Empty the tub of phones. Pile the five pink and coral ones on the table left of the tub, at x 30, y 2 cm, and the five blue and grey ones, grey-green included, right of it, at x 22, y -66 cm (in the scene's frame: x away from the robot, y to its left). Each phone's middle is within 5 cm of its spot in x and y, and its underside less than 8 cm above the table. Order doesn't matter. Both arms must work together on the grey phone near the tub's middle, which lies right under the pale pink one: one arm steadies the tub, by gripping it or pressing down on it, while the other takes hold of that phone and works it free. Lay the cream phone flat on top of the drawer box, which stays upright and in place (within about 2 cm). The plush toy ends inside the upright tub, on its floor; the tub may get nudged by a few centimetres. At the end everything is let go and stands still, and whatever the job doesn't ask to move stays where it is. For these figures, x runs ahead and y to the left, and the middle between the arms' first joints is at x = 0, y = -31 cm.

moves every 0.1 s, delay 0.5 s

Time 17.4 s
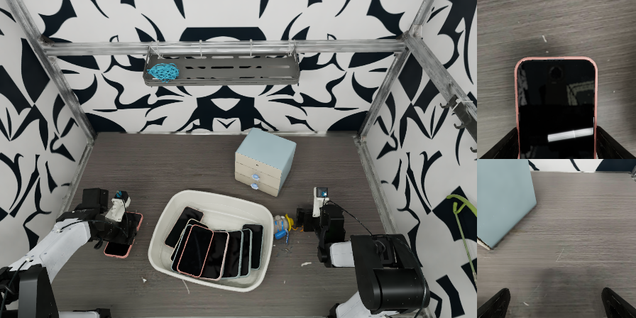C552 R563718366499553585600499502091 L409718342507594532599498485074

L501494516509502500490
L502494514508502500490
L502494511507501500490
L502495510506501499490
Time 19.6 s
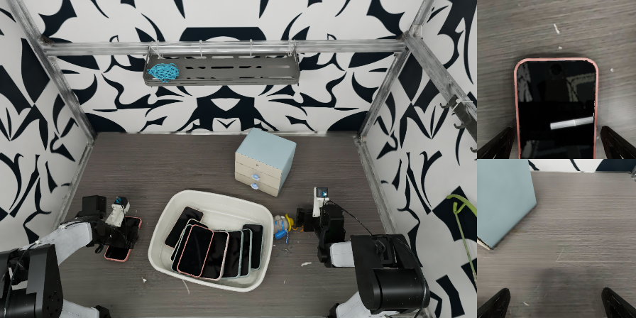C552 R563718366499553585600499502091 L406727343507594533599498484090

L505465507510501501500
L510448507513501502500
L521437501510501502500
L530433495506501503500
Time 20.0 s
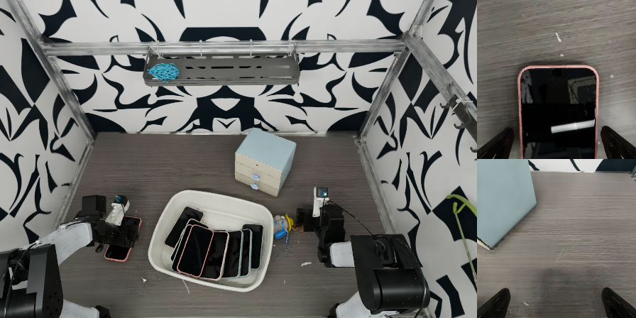C552 R563718366499553585600499502091 L406727344507593535599499484090

L541441488502499503500
L547452480499497503500
L544473475497495503500
L536485477497493503500
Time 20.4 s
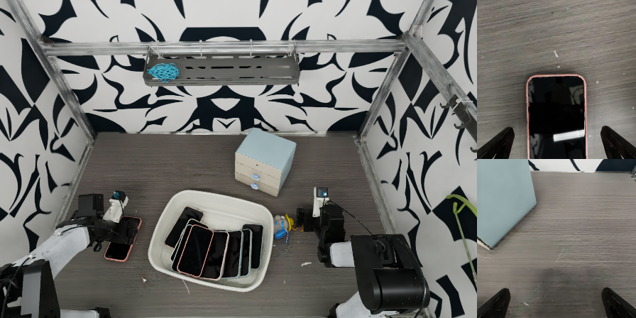C552 R563718366499553585600499502091 L409715346507589546598502481090

L530491480498491504500
L518490488500491503500
L520488492502491502500
L523490493503491502500
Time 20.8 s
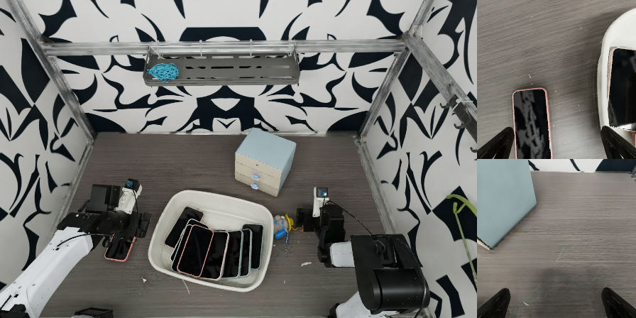C552 R563718366499553585600499502091 L427699344509587549596505473090

L532491491503493503500
L524491494503494502500
L522490495504492502500
L525490494504492502500
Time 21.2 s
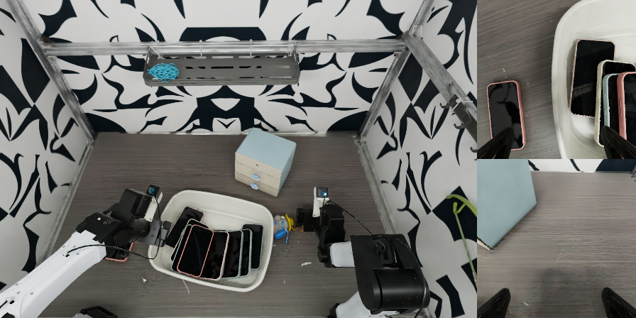C552 R563718366499553585600499502091 L438699338506588546596507474090

L534491492504494502500
L525491495504494502500
L521493496504493502500
L520494496504493502500
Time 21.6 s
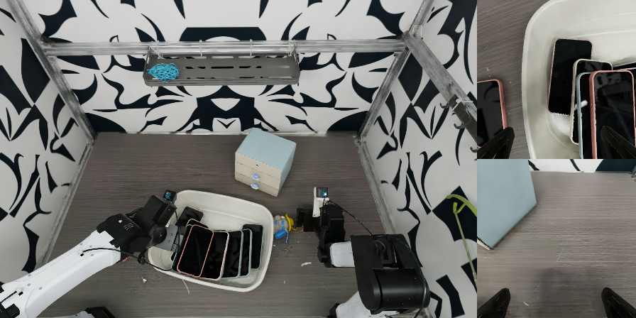C552 R563718366499553585600499502091 L449699334504588546596509474090

L523495495504494502500
L517495496504495502500
L510498499504495501500
L505500501505495501500
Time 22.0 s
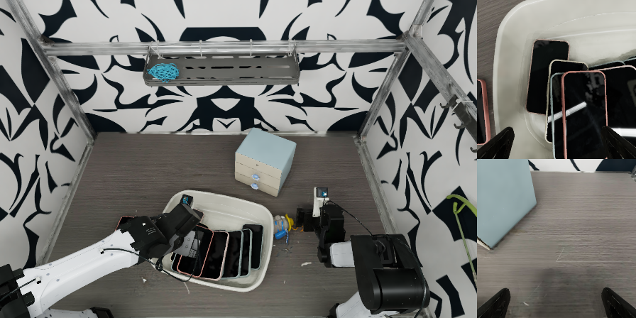C552 R563718366499553585600499502091 L460700331503588547596511474090

L505501502504496501500
L505502502504496501500
L502502503504496501500
L500502503504497501500
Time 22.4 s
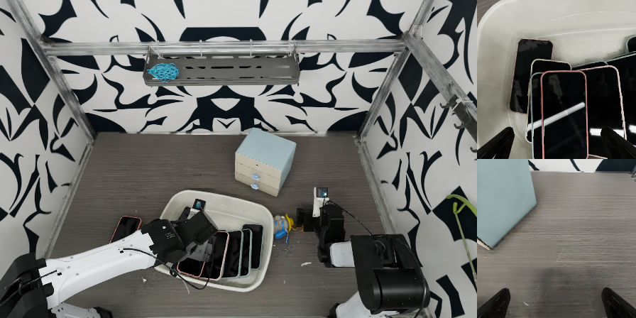C552 R563718366499553585600499502091 L468702328501588547596512475090

L499503503504497501500
L497505502504498501500
L497505502504498501500
L497501502504498501500
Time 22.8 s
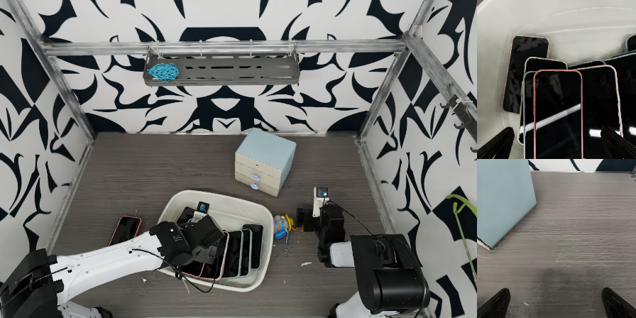C552 R563718366499553585600499502091 L470704328500588547596513476090

L499497503504498501500
L498496503503498501500
L497496502503498502500
L497496502503498502500
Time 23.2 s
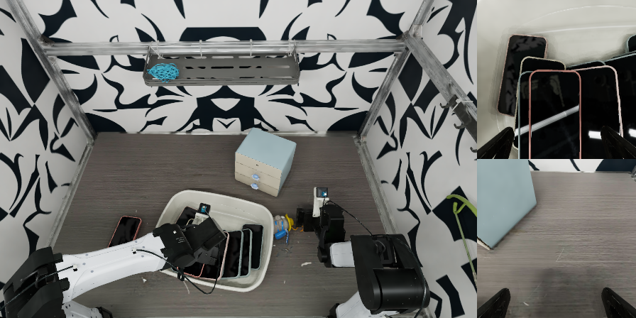C552 R563718366499553585600499502091 L470707328500588548596513477090

L497496502503498502500
L497496502503498502500
L497496502503498502500
L497496502503498502500
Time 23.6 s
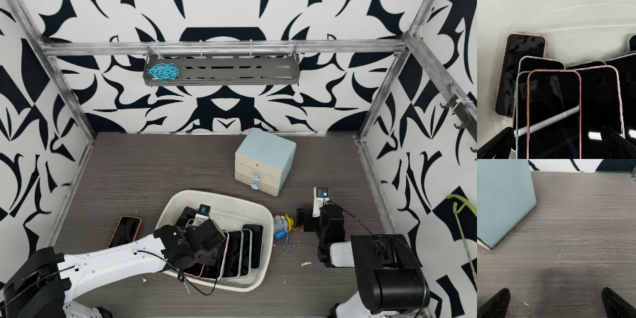C552 R563718366499553585600499502091 L470707328501587548596512477090

L497496502503498501500
L498497501
L498497501
L499498500
L499498500
L499498500
L499498500
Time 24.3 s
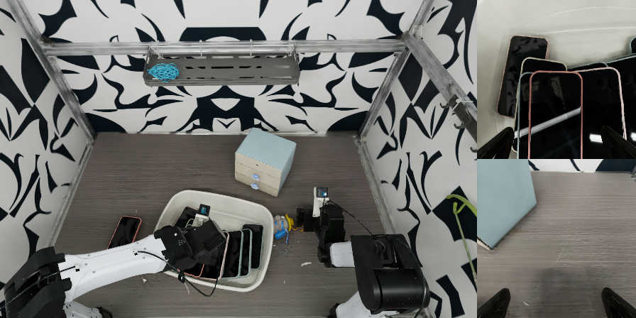C552 R563718366499553585600499502091 L470707329499586551597514478090

L499498500
hold
hold
hold
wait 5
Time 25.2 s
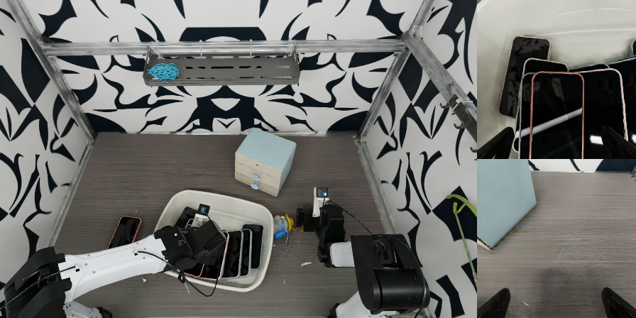C552 R563718366499553585600499502091 L470707329498586551597514479090

L500502500499500501500
L500505500498500502500
L500509500498500503500
L500513500497500504500
L499516500497500505500
L499516500497500505500
L499515500497500504500
L499515500497500504500
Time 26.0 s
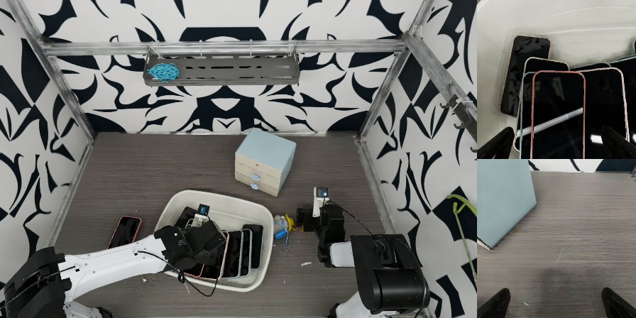C552 R563718366499553585600499502091 L469707328498586551597515479090

L499514500497500504500
L498514500497500504500
L499512500497500503500
L499512500497500503500
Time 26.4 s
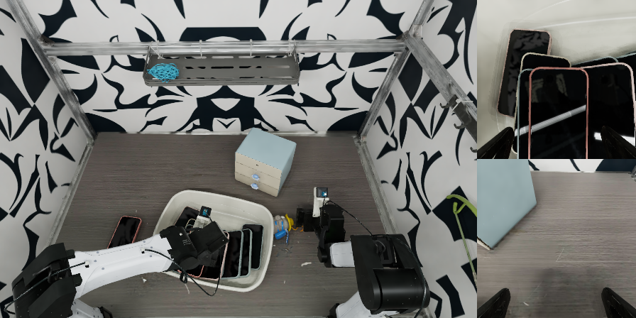C552 R563718366499553585600499502091 L469711328494587548596519478090

L499513500497500503500
L499512500498500503500
L500509500
L501507500
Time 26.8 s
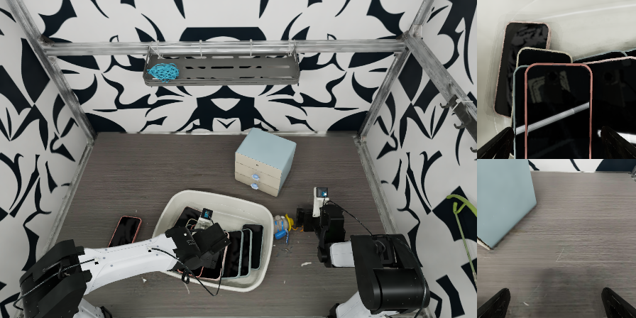C552 R563718366499553585600499502091 L468713328491588546595521478090

L500506501
L500506501
L500506501
L500506501
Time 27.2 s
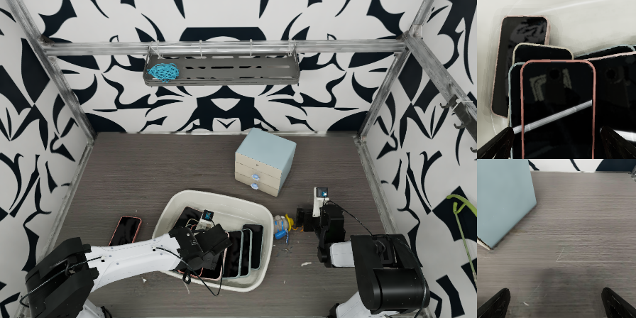C552 R563718366499553585600499502091 L468715327489589545595523477090

L500506501
L500505501
L500503501
L500503500
L501503500
R500494498 L501503500499500500460
R500488495 L501503500499500500460
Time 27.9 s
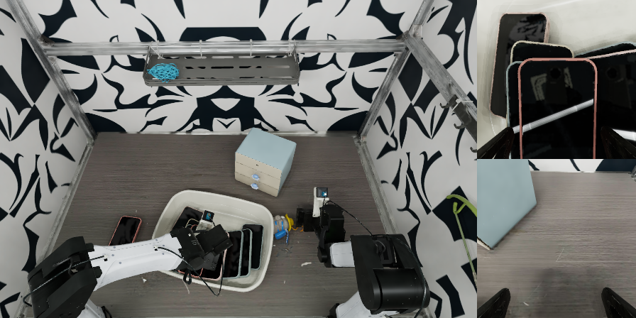C552 R563718366499553585600499502091 L468716327488589545594524477090

R494476490499500501500 L502496500500500499460
R488467486498501501500 L503491501501500497460
R487473485496501502500 L504489502502500496460
R474476483491503503500 L501473505504500492490
R464480480486505505500 L499458508505500489490
